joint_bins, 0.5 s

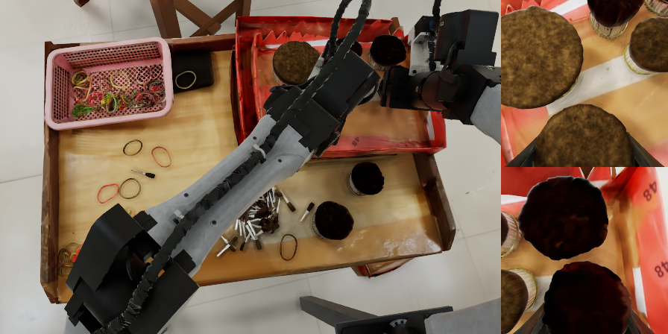R joints -10 105 69 -25 0 0, 433 -345 80, 48 -8 -88, -17 -99 0, 62. L joints -51 140 122 -41 -13 -20, 408 -167 83, 50 -25 -83, -45 -89 0, 73. Camera 151 4 655, 27 -9 -96, -13 -99 6

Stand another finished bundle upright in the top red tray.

132 88 126 91 122 118 188 131 78 96 108 127 126 219
